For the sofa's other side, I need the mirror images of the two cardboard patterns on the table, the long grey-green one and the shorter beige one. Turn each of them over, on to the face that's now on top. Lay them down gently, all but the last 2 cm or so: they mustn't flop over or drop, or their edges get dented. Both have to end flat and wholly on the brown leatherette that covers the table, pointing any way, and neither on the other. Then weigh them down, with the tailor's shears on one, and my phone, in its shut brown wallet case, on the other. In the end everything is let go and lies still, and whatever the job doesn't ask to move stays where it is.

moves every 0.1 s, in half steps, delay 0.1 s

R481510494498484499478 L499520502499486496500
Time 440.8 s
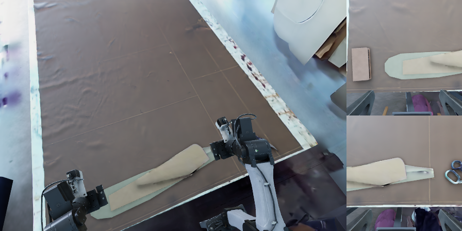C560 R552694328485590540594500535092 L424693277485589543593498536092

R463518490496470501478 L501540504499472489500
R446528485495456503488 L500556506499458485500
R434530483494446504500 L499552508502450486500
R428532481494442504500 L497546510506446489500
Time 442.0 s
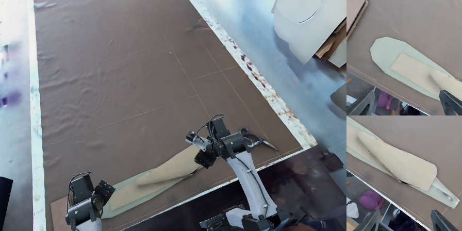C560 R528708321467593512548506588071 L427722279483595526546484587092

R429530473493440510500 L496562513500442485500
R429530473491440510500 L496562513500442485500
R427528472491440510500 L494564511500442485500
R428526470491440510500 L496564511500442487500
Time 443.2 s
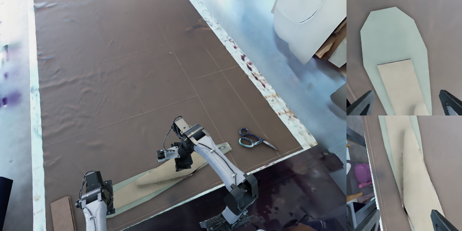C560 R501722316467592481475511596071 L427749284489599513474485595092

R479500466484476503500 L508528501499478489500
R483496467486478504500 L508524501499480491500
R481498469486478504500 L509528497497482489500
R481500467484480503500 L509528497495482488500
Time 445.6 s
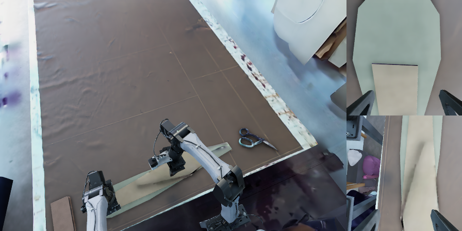C560 R495724311471590466454519587071 L428756285494599511454488588092

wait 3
L501512496496500499500
L502522492491500495500
L505532491487500494500
L506534489487502494500
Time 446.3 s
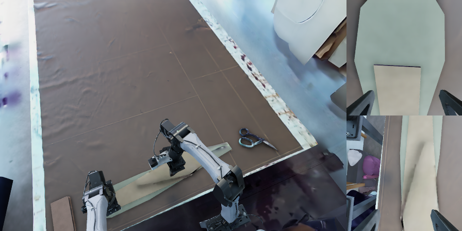C560 R495724311471590466454519587071 L428759284496600507454492588092

L504522495491502495500
L504516495495502496500
L501516496494502498500
L501512496
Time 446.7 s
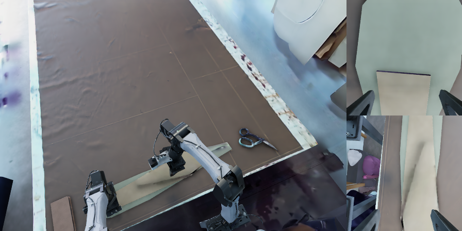C560 R495724311471590466454519587071 L428762283498600502454497589092

L501514496494502498500
L503514497495502496500
L504518495495502496500
L504518495493502496500
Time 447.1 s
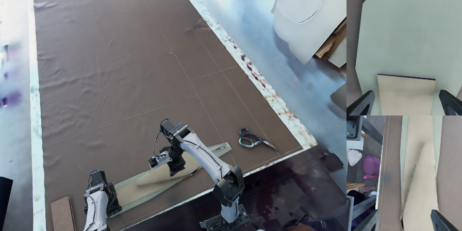C560 R495724311471590466454519587071 L429764282499600499454500589092

L501512496
L501510498
L501510498
L501510498
L501510498
L501510498
L501510498
L501510498
L501510498496502499494
L501510498496502499494
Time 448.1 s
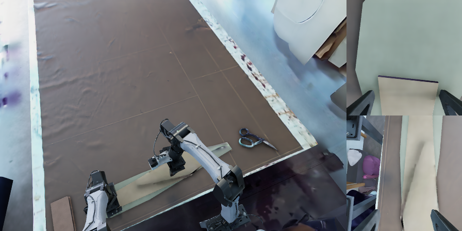C560 R495724311472590466454519587071 L429765282499600499453500588090

L503510497496502499487
L504508493494502498487
L505508491494502498487
L505508491494502498487
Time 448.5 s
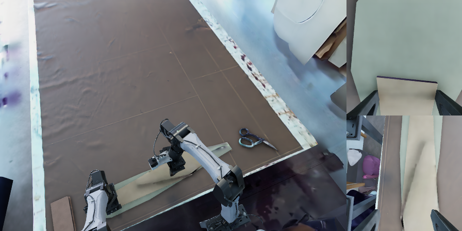C560 R495724311472590466454518587071 L428765283499600500453500588078

L507508490494502498494
L507508492494502498494
L505508491494502498494
L507508490494502498504
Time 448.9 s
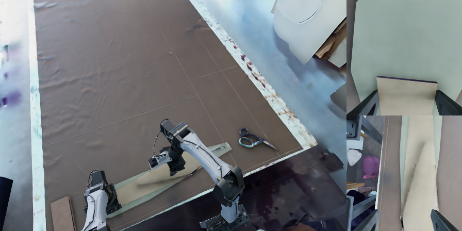C560 R495724311472590466454518587071 L428765283499600500453500588077

L507508490494502498500
L507508490494502498500
L506508489494502498500
L506508489494502498500
L507508490494502498500
L507508490494502498500
L500490500504502506500
L494474511516502516500
L493456517526504523500
L489442520534504530500
L485426533543508537500
L482420543550510539500
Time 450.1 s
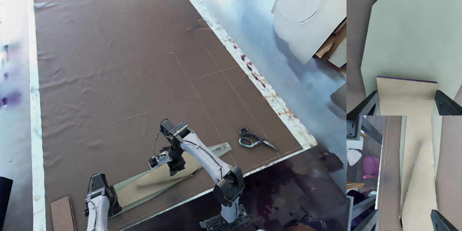C560 R495724311472590466454518587071 L429761281493599508453489588077

L484418543554510541500
L485418541556510541500
L488416543558510542500
L488414544560510542500
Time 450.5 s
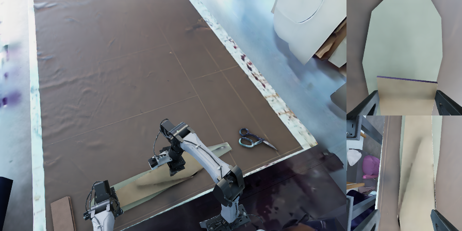C560 R495724311472590466454518587071 L430754281480594526459467585077

L488414543562510541500
L489414541562510541500
L490414537564510542500
L493412536564510542500
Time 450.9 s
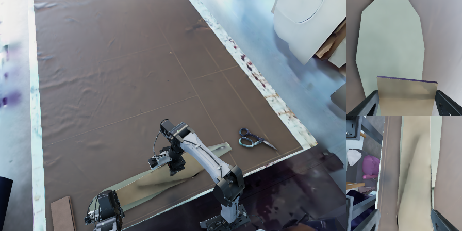C560 R495724311472590466454518587071 L432749280470583546467445577077

L492412531564510542500
L493412527564512542500
L495418523564512542500
L498420518562510541500
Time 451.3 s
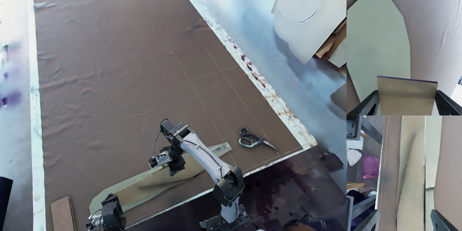C560 R495724311472590466454518587071 L433746279464567565476426563077

R501502498 L500428515557510539500
R500506500498500499500 L499436508551508537500
R501526498494502494500 L496442511540506532500
R501546498490502486500 L493442515529504526500
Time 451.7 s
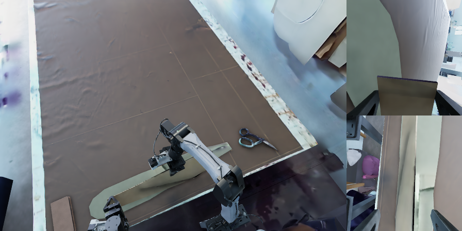C560 R495725311472590466454518587071 L435744277460550577485414548077

R501558496487500483500 L491440520522504524500
R504560495485500481500 L492442518520502523500
R505552491488500484500 L492442518520502523500
R506536489492502487500 L490444518520502521500
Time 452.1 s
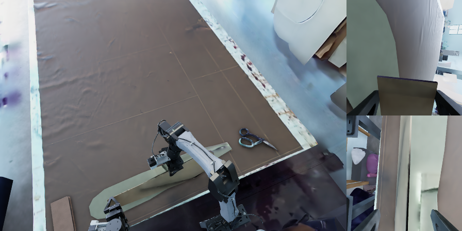C560 R495733312478589461456527586071 L435743277460547578487412546077

R506528487492502487500 L491450516519502519500
R506528487492502487500 L490460511514500515500
R507532485490502486500 L491470508511498510500
R507530485491502489500 L491480503508496507500
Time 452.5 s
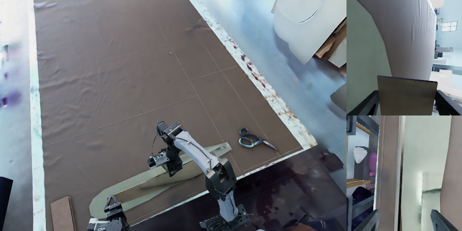C560 R494736312481589459457530585071 L435739279460540582495409542077

R507526485491502489500 L489488501505494504500
R507528485492502487500 L490494499504494501500
R507526485491502489500 L492496498
R507520485493500489500 L496498499
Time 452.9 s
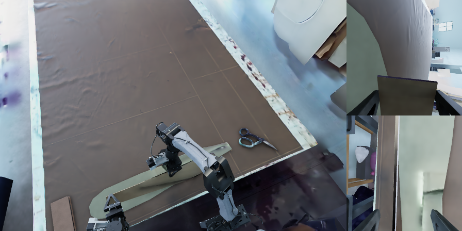C560 R494739312483589458457532585071 L434737280458538582497409540077

R507512485494500492500
R507510485494500492500
R507510485494502492500
R507508485494502492500
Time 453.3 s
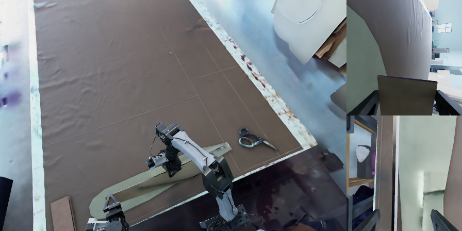C560 R494739312483589457458533585071 L434737279457538582497408540078

R508508488494502494500
R507506490496500494500
R507504492495500496500
R506502494 L504500501
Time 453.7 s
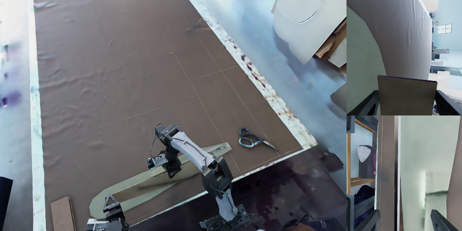C560 R495740311485589456458534584071 L433737279456537582496408540078

R506500494 L504500501
R504498495 L506502502
R503496497 L506502502
R503496497 L506502502
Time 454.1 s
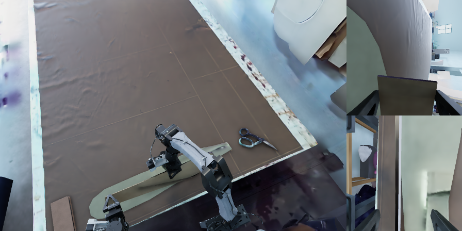C560 R495741311486588456459536584071 L433737279456537581496408540078

L504502501
L506502502
L506502502
L506502502
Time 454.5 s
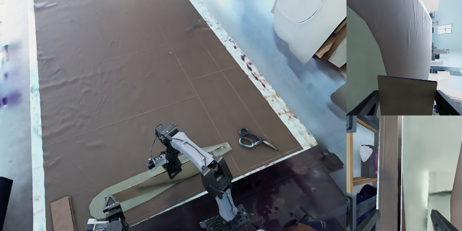C560 R495741311486588455459536584071 L433738279456538581496409540078

L504500501
L504500501
hold
L503500503
hold
L501498503
L503496503
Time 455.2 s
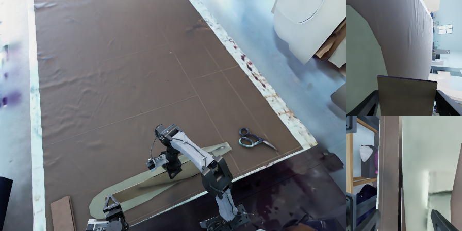C560 R495741311486588455459536584071 L433738279456538581495409541077

L503496503
L501496503
L499496502
L499496502
L499496502
R497498501500500500460 L499496502
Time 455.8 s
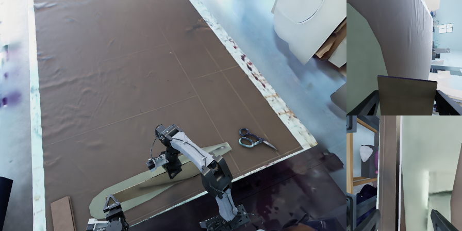C560 R495741311486588455459536584071 L434738279457538582495409541077

R497498501500500500460 L499496502
R497498501500500500460 L499496502
R497498501502500501469 L499494502
R497498501502500501479 L499496502
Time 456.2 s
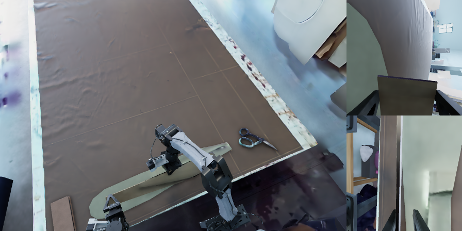C560 R496740309487587453460539583003 L434738279457538582495409540078

R493502510505500504500 L499496502
R493502510505498504500 L497496501
R493502510505498504500 L497496501
R493502510505498504498 L499496502
R493502510505498504498 L499496502
R493502510505498504498 L497496501
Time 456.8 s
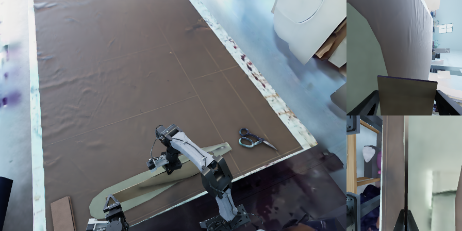C560 R496740309487587453460539583003 L434738279457538582495409540078

R495502509505498504498
R496504507
R496504507
R496504505
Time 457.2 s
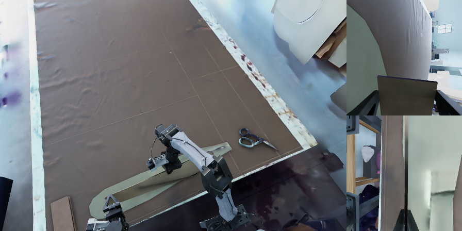C560 R496740310487588454460538583003 L433737279456538582496408540078

R496504505
R498504506
R499502504
R499502504
R499502504
R499502504
R499502504
R499502504
R499502504
R499502504
R499502504
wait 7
L502500501500500500515
L502500501500500500515
L499500497497500501510
L496506494494500504500
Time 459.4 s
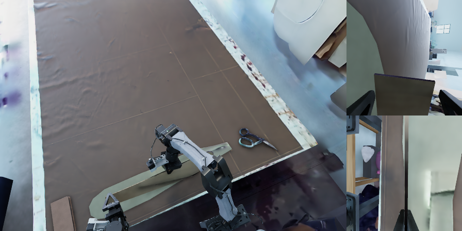C560 R496740310487588454460538583003 L434737280458536583493407537091

L494506494492498506500
L496506494492500506500
R491498514510500503498 L495502488487500502500
R485494527519502506498 L496498480478500497500
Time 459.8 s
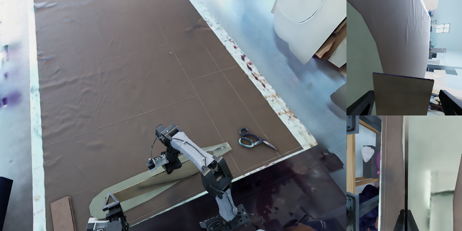C560 R496740310487588454460538583003 L434736280458537583494408538091

R480488536526502510498 L495496475473500493500
R475482545534502513498 L498494472471500491500
R468476559543502518498 L502508469468502488500
R464468566548502522498 L504524468463502486500
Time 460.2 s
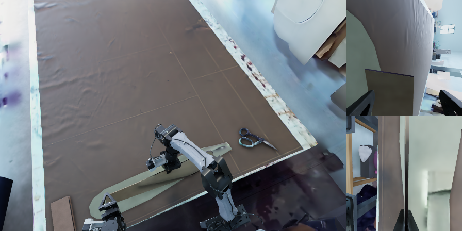C560 R494740312486590459460532586003 L433729278458543580491410543091

R459464575553502525498 L503528465459502483500
R456462578557502527498 L505524466457504482500
R455462576557504527498 L503518463454504479500
R468462553546508521498 L505516464452504478500
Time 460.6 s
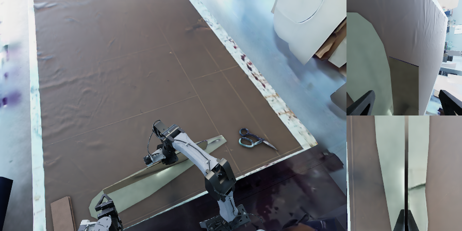C560 R486738328473596489455497589003 L431727275461557572485418556091

R479466531536512518498 L506514462449504475500
R484466522534512517498 L507514458447506475500
R484466524536512520498 L508516454449504475500
R480464529537512522498 L511518453453506476500
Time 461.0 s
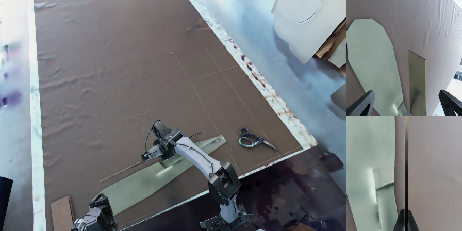C560 R482738336465593512456472586003 L429723274467573560478432570091

R479466533539514523498 L516526457462506481500
R476468534540514525498 L518530464473504485500
R476470534540512525498 L519528468480504489500
R476468536541512528498 L514524475486502491500
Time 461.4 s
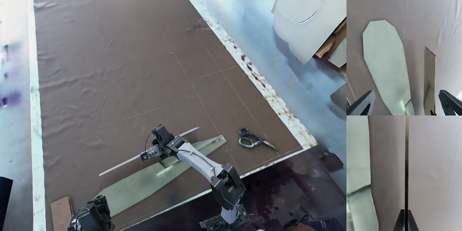C560 R479740343458585533460450577003 L429724271472581552475442578091

R475462538543512529498 L511520478487502494500
R475456540543512531498 L511518480489500494500
R472446541545510531498 L507516483491500495500
R471436543546510534498 L506512489493500496500
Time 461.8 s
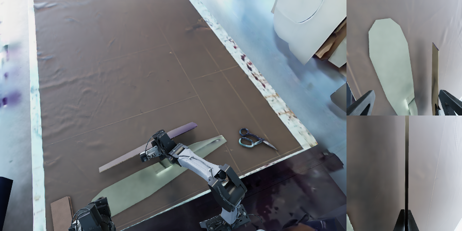C560 R476743349452572550465432564003 L431725270474583549475445580091

R472440541546510534498 L502508492
R473448540542508532498 L501506496
R481486526529508522498
R491522514513506513498
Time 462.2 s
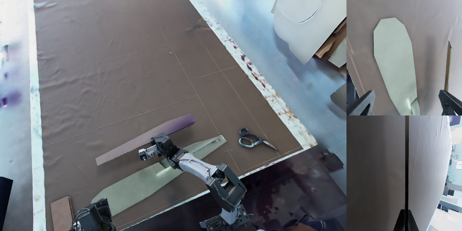C560 R473738356446552566473415545003 L431726269475585547474447581091

R497540501500506506498
R504548489487506500498
R506542481482506498498
R507538477477506499498
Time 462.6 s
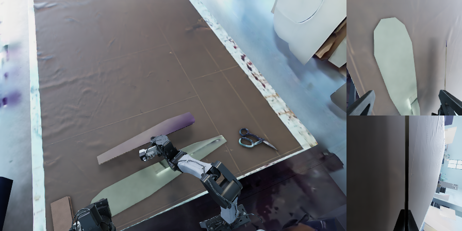C560 R473743357447551568472414542003 L431726269475585547474447581091

R510546474474506496498
R511552472472506495498
R511550472472506495498
R511548472472506495498
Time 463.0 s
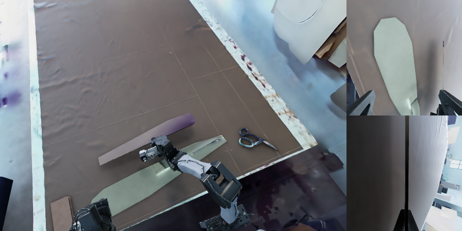C560 R474746357449554567469416545003 L431726269475585547474447581091

R511544472473506498498
R509544471473506498498
R509544471473506498498
R509544471473506498498
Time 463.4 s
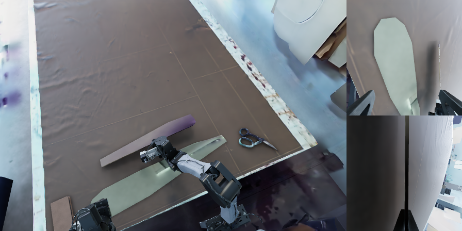C560 R475748356450557565467418547003 L431726269475585547474447581091

R509544471473506498498
R507538473475506500498
R507536473475506500498
R507536473475506500498
R507536473475506500498
R507536473475506500498
R507536473475506500498
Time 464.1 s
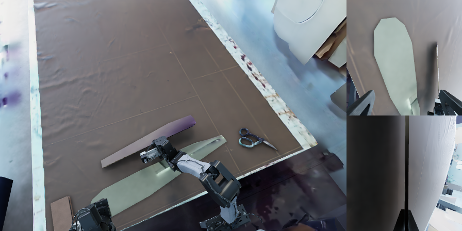C560 R475749355451558565467419548003 L431726269475585547474447581091

R507534477477506499498
R507530479482504498498
R504524482486502498498
R502518486490500497498
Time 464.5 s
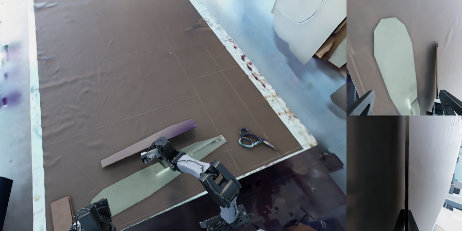C560 R476752354453562562470422555003 L431726269475585547474447581091

R501514490492498498498
R500510494
R499506496
R499506496
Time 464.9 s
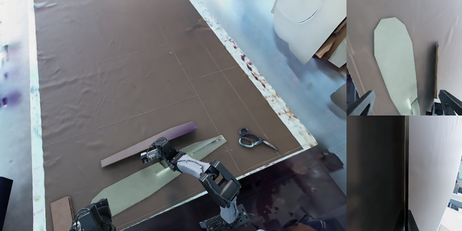C560 R476753353453564561471423557003 L431727269475585547474448581091

R499506496
R499506496
R499506496
R499506496
R499506496
R499506496
R499506496
R499506496
R501506496
R501506496
R501506496
R501508496501498498540 L500500500500500500494
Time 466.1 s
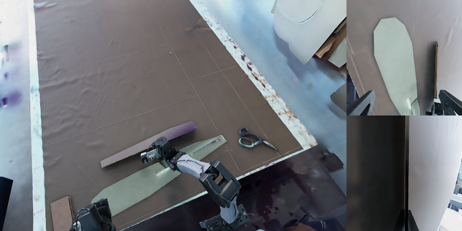C560 R476753353453564561470424557003 L431726269475585547474447581091

R499512496501498498540 L500500500500500500494
R501506503502504501540 L500500500500500500487
R500484513506510508540 L500500500500500500487
R500472519508514513540 L511500506497516501489
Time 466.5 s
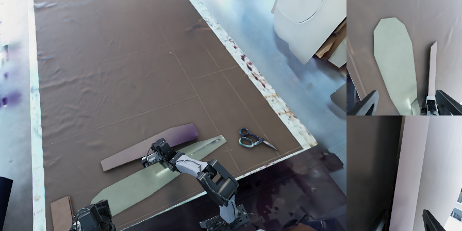C560 R476759349453570554460429558068 L431726269475585547474447581075

R499472523510514514524 L521498513495532503495
R501476523510516514508 L530498518495546503500
R502482520508516513500 L536492520494554504500
R505486518506516513500 L538486520496558505500
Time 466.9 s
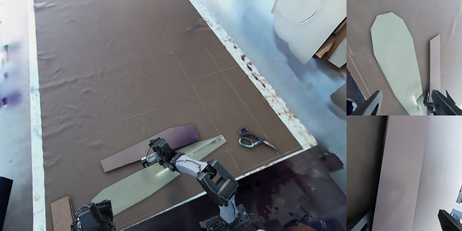C560 R475758349452569555461428557091 L433728270483586548488450586071

R505488516506516513500 L539482521496560505500
R510488507507516511500 L542480520495562503500
R515490499507516511500 L546482519493562502500
R520490490505516510500 L550484516492562504500
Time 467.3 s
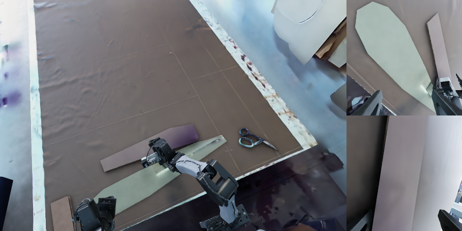C560 R475758349451567556462426555091 L437728274494587549512452587071

R526492483502516507500 L550484514494562504500
R531492476500516506500 L549484511494562504500
R534490473499518504500 L547484511494562504500
R538488474499518504500 L547484511494562504500
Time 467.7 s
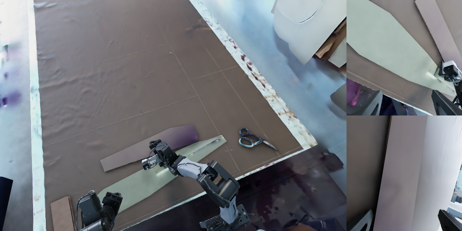C560 R476758346449564557463424553091 L442727277506588546538455581071

R539484477497520503500 L549484510496562505500
R541468477497522503500 L548484509494562504500
R543450478499522504500 L548484507494562504500
R544428487498524506500 L548484509494560504500
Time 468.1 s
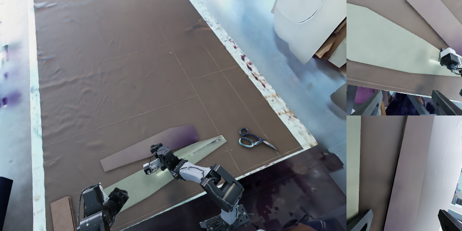C560 R478757340449567554460426554091 L446727280515590542562459567071

R543410497502524507500 L549486505497560503500
R541406517503540511500 L549486505497560503500
R541414528502556513500 L547486505497560503500
R547430536499570510500 L547486505497562503500
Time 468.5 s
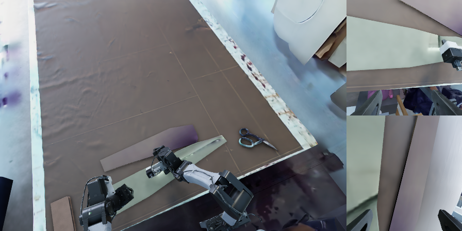C560 R483754335455573552458432560091 L451727283523591536580462547071

R550432541501578511500 L547486505497560503500
R557432546503582511500 L547486503497560503500
R563436545503584511500 L548486501497560503500
R565440546505584510500 L546484500497560503500
